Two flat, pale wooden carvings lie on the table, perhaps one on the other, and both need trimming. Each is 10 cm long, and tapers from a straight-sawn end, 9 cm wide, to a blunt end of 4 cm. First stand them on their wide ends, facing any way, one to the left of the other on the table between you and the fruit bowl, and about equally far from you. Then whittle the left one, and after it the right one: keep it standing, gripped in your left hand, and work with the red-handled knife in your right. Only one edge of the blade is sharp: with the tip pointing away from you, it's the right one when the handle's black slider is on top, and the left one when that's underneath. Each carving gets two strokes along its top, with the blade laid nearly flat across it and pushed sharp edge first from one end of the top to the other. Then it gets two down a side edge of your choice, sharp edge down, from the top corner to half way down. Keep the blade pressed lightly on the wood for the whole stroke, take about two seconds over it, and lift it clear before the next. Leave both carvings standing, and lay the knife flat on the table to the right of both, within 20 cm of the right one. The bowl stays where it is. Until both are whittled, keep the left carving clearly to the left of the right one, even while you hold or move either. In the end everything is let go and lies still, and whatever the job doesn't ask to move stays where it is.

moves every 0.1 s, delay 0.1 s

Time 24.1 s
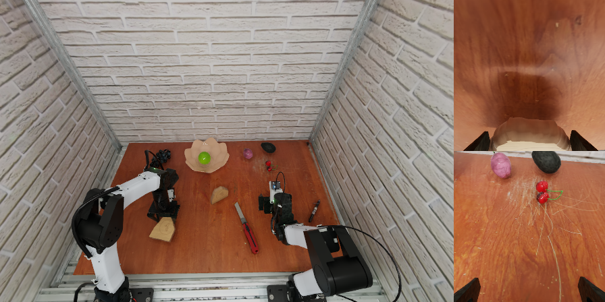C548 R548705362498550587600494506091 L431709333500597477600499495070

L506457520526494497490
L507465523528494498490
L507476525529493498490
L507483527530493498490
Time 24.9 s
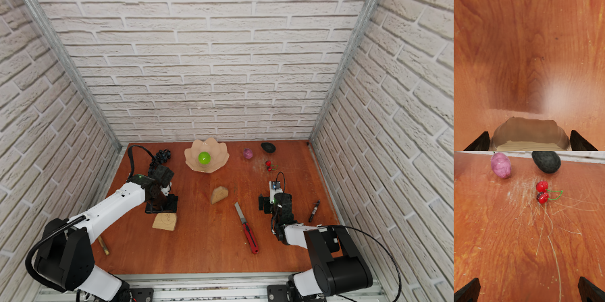C548 R548705362498550587600494506091 L434699339501598521600499501070

L510476541538492494490
L511470541539492493490
L512464542540491493490
L512460542541491492490
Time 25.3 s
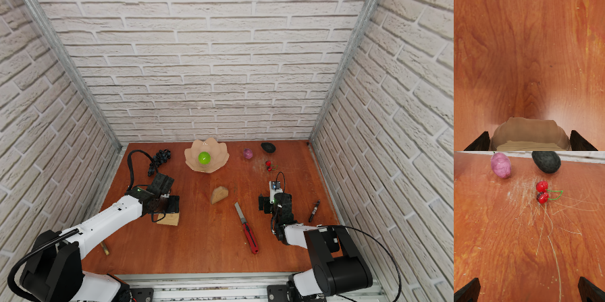C548 R548705362498550587600494506091 L435699345501590544600497504070

L512459541541490492490
L511459539541489492490
L512462538541488492490
L512463537542487492490
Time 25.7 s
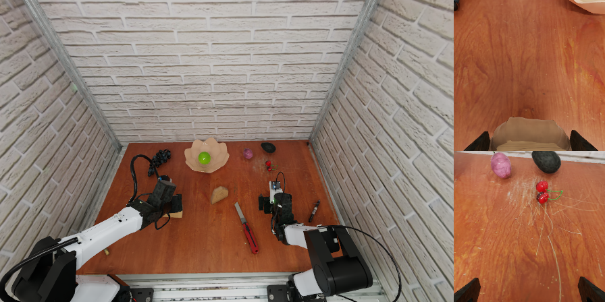C548 R548705362498550587600494506091 L437697350498575566600496508070

L511467535540487492490
L509471533537487493490
L507472529533488492490
L506469524529490492490
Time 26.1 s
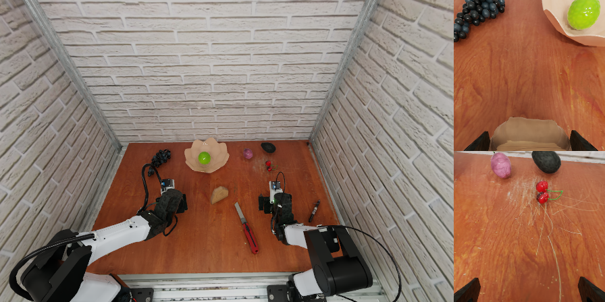C548 R548705362498550587600494506091 L440699355492558581599496513070

L505467521526492491490
L505469519525493492490
L505474517523493493490
L506478514522493494490
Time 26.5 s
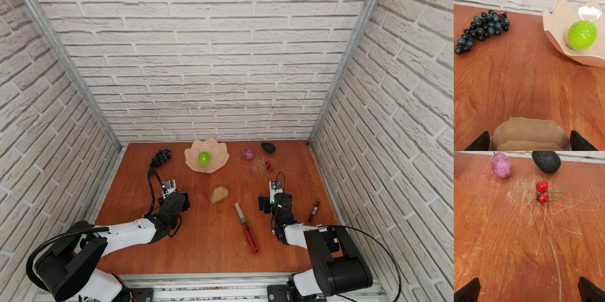C548 R548705362498550587600494506091 L440699359488547587598493517070

L505475512520494494490
L503472511518495494490
L501469509516496493490
L501471508514497493490
